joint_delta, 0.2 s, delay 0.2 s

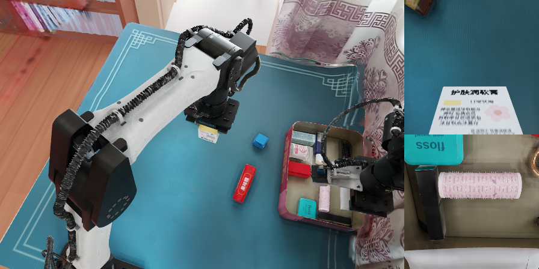R joints -4 103 80 -68 3 -99, 322 -263 99, -2 -6 -100, 100 8 -3, 67. L joints -22 118 108 -80 -1 -18, 371 85 133, 1 1 -100, -5 -100 -1, 45. Camera 94 18 699, 40 13 -91, 30 -95 0

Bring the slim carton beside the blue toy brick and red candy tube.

R496514511522503490497 L454538519519505381499
